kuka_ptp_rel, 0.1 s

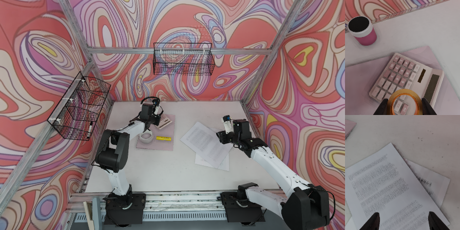R joints 11 64 44 -24 -2 -2, 320 -235 165, 69 17 -70, 25 -97 0, 56. L joints -15 105 67 -2 6 6, 482 160 121, 70 -30 -65, -39 -92 0, 37. Camera -115 72 873, 63 -2 -78, -2 -100 1

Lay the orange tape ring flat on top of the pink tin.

R: GRIP(55.6)
L: PTP_REL {A1 0.51, A2 1.63, A3 1.89, A4 -0.30, A5 -0.39, A6 -0.38}
L: GRIP(33.7)
